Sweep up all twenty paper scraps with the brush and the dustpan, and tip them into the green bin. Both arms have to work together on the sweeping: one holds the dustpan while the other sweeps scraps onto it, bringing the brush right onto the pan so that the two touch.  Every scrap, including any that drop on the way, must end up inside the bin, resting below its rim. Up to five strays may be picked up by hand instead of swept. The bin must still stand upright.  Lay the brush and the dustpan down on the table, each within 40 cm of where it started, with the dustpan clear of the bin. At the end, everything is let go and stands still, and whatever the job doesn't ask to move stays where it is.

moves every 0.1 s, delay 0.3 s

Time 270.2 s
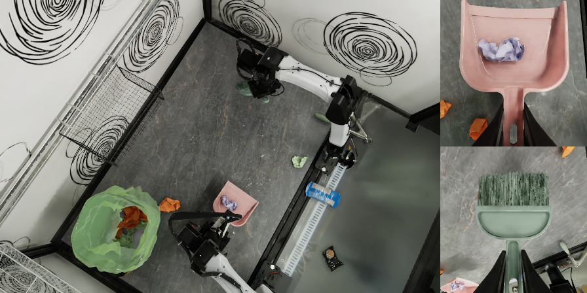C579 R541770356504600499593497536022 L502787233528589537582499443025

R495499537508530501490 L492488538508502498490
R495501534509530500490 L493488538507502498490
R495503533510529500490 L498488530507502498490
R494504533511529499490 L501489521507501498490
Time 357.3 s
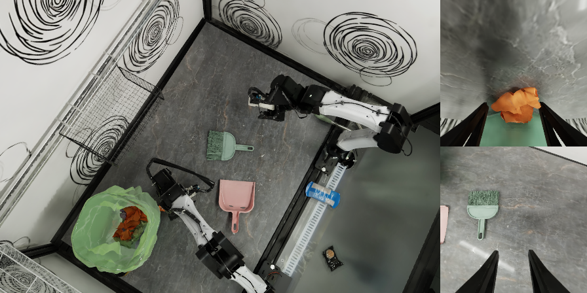C579 R539772339443582506510500600046 L451803250472594480550496413078

L498504491496499500491
L498504491496499500491
L498504492496499500491
L499504493497499499491
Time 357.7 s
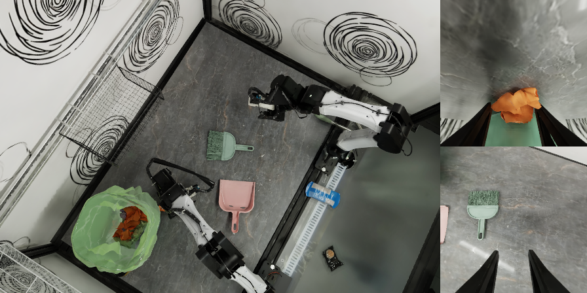C579 R539772339443582506510500600046 L451803250472594480550496413065

L500502495498499499491
L500500497499500500491
L500499498499500500491
L500499498499500500491
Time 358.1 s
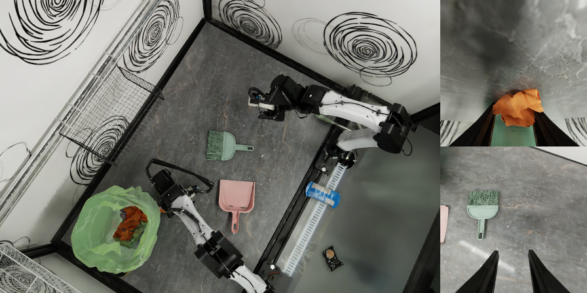C579 R539772339443582506510500600046 L450804249472593478551495414052

L501499497499500500491
L501499497499500499495
L501499497499500499495
L501487500500500500495
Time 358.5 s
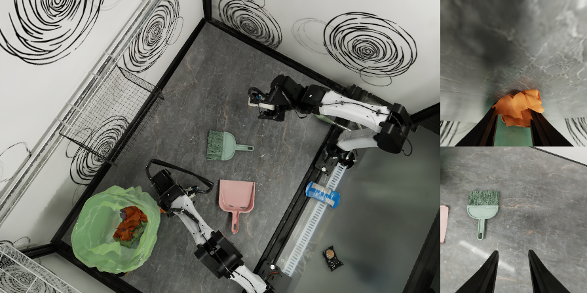C579 R539772339443582506510500600046 L450804249471593478551495414046

L501474503501499501506
L504462506
L507453509503499502500
L511448508503499502500
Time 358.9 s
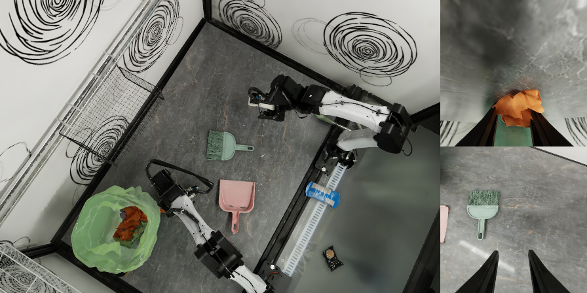C579 R539772339443582506510500600046 L450804248472593477551494414046

L514443507503499501500
L515440508503500501500
L516440508503499501500
L515457504
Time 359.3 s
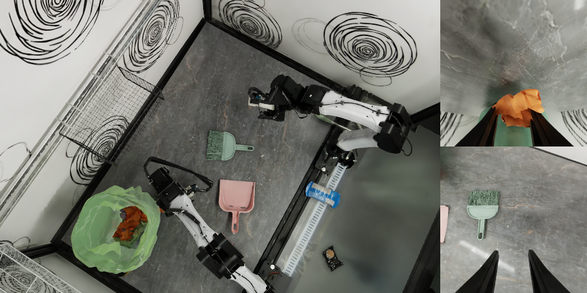C579 R539772339443582506510500600046 L451796249472593477551494414046

L514474501502500499500
L512487500
L509489501
L508488501
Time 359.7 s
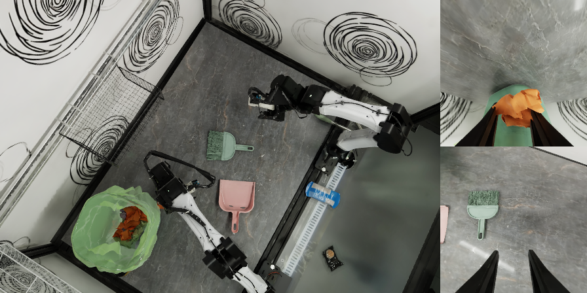C579 R539772339443582506510500600046 L453784252471593478551496414046

L507487502
L507487502
L507486502
L507486502
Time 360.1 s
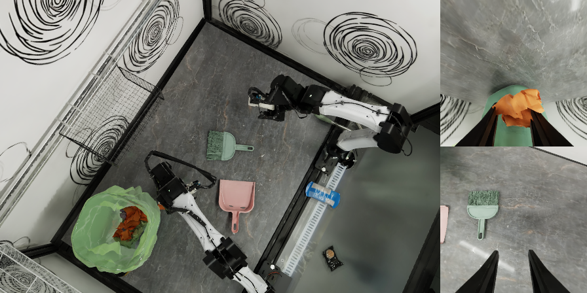C579 R539772339443582506510500600046 L453785252472593477551494414046

L507486502
L507486502
L507486502
L506486502
L506485503
L505486503
L505489503
L505489502
L505489502
L505489502
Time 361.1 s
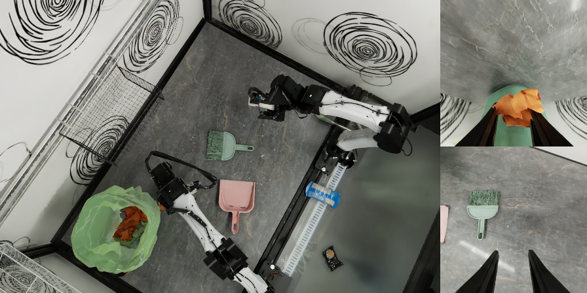C579 R539772339443582506510500600046 L454784251472593477551495414046

L505489502
L505489503
L505491502
L503495501
L502499500
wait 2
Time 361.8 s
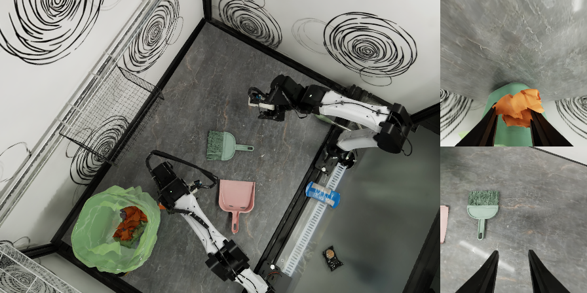C579 R539772339443582506510500600046 L454781252471593479551497414046

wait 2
L513495506505496498500
L525491512510493498500
L532482515515489499500
L533475517519485501500
L523470514522482503500
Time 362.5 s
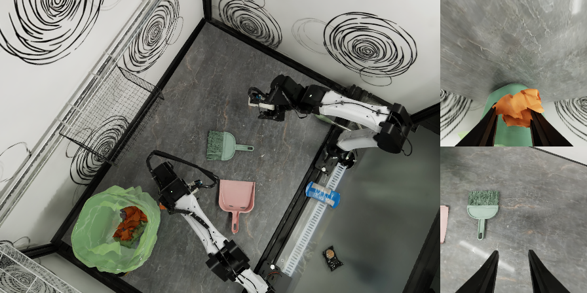C579 R539772339443582506510500600046 L456781252472594480553497415046

L514469511523481504500
L506468508523481505500
L501466507523481505500
L497464506523481506500
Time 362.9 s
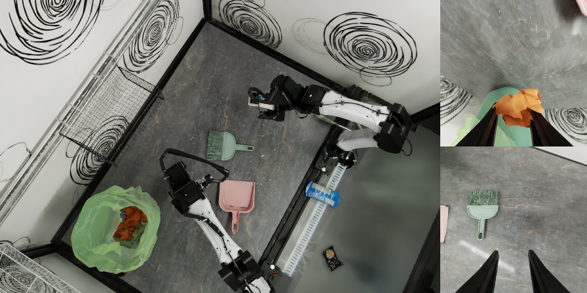C579 R539772339443582506510500600046 L467773255474596492562510423046

L494463505524482506500
L492462503524482506500
L491460503524483506500
L486458502525482507500
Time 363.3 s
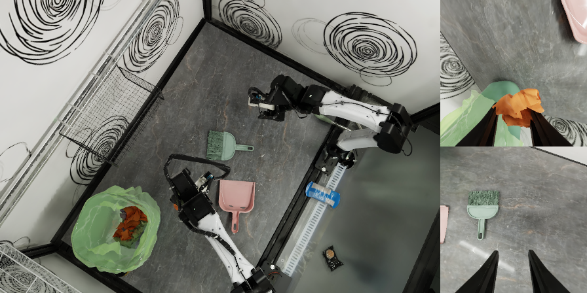C579 R539772339443582506510500600046 L470762254469595506574528439046

L484458501525482507500
L482458500525482507500
L480457500526483507500
L476458499526483507500
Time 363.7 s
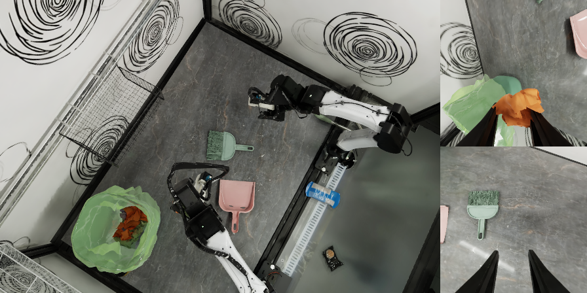C579 R539772339443582506510500600046 L471751253462591518579542456046

L473457498526483507500
L469457498526483508500
L467457499526484508500
L464456499525486509500
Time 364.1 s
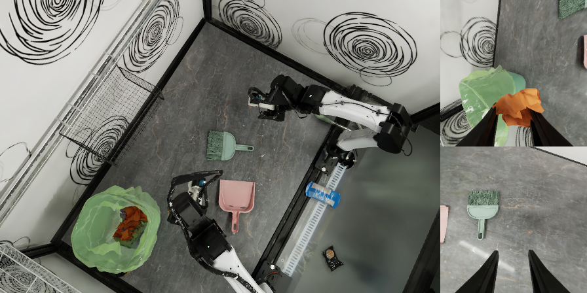C579 R539772339443582506510500600046 L468738249452583530582554482046

L462455499524487509500
L456459500523488509500
L452460500523489510500
L448463501522491510500
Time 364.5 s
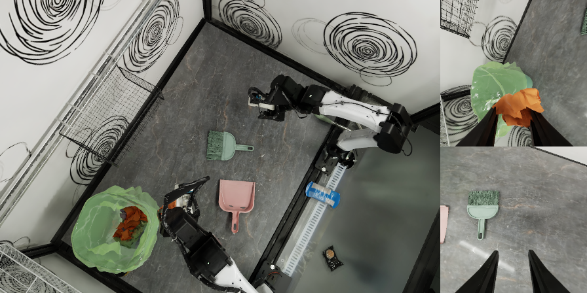C579 R539772339443582506510500600046 L461730245444574537581558506045

L446467501520492510500
L444471502518494510500
L443474502517496510500
L443479501515498510500
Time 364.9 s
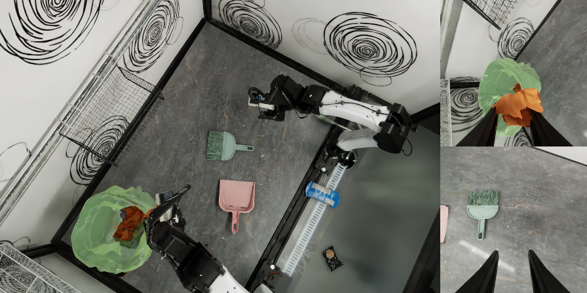C579 R539772339443582506510500600046 L451723240436566540577559525045

L443481501513500511500
L444487501511501511500
L445491501509502511500
L449500502507502509500
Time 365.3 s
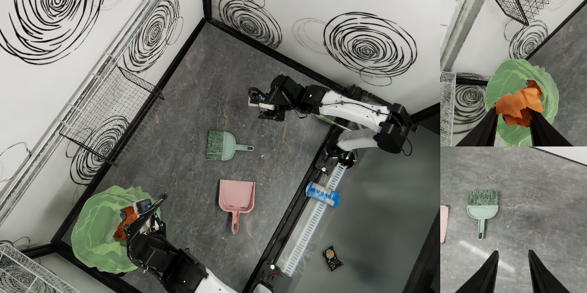C579 R539772339443582506510500600046 L438722236432561542574557536045

L453505502506502508500
L464499505505502508530
L473490507505503509531
L480484507504503510518
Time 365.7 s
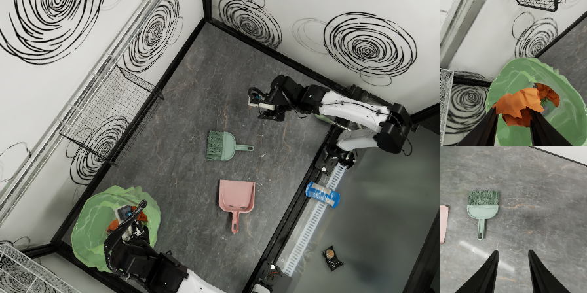C579 R539772339443582506510500600046 L426727233432559544573555540045

L482482507504502510500
L482483505504501509500
L482484505504501509500
L482484505504501509500
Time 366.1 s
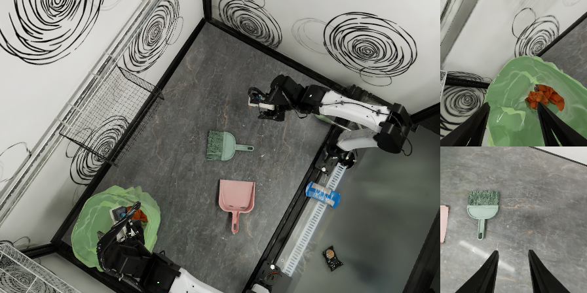C579 R539772339443582506510500600046 L422729234433559545574554540075

L482485504503501509500
L489473503507500508500
L496461501511499507500
L509460501511500504500
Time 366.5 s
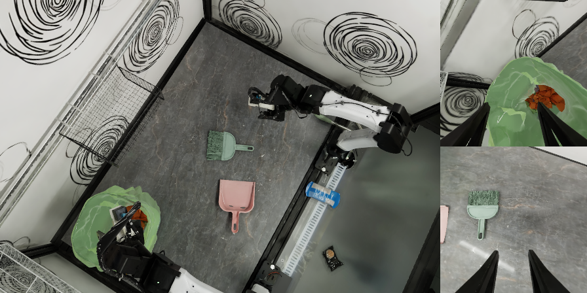C579 R539772339443582506510500600046 L422729234433558546574554540075

L522460500511501501500
L532465501509501499500
L536473504507501496500
L535488508505499492500
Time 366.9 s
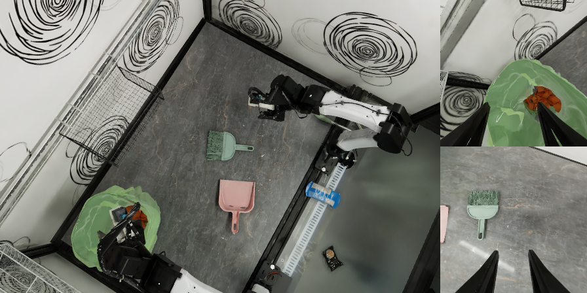C579 R539772339443582506510500600046 L424727234434558547575551543075

L535503513503498488500
L533510515503496487500
L533511514504495488500
L533509511504494489500
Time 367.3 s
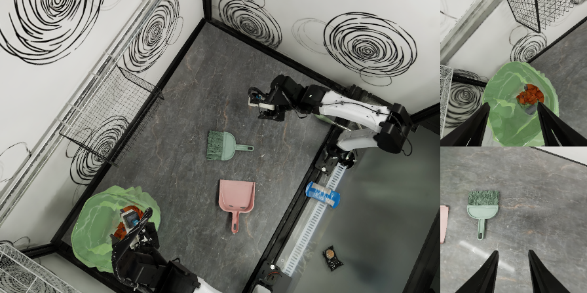C579 R539772339443582506510500600046 L437719234437559551578544545075

L532507509504494491500
L530507508504494492500
L530510507503494492500
L528514507501493491500
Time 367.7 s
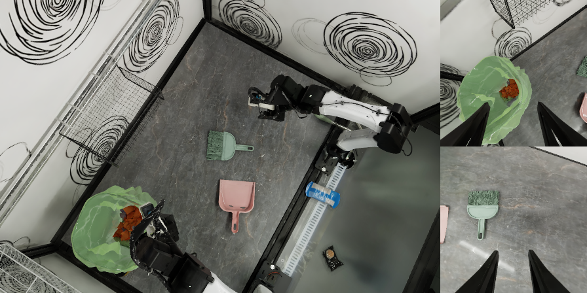C579 R539772339443582506510500600046 L451724239447568551583530546075

L527516508499492490500
L523521509496492489500
L521526509494491488500
L521528510493492486500
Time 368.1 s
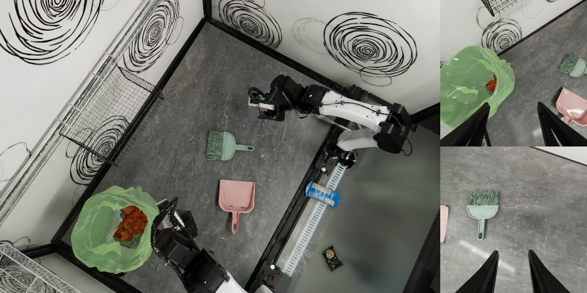C579 R539772339443582506510500600046 L464729241454574549585520549075

L521531511493492485500
L521531513494494485500
L519527513496495486500
L514522511498496489500
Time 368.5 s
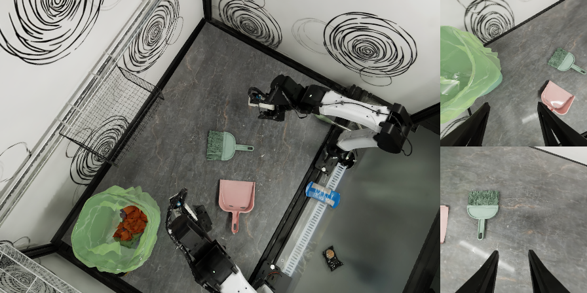C579 R539772339443582506510500600046 L475735244464583543585510552075

L512520511498496490500
L510519511498496492500
L509517512498497493500
L506516510498497494500
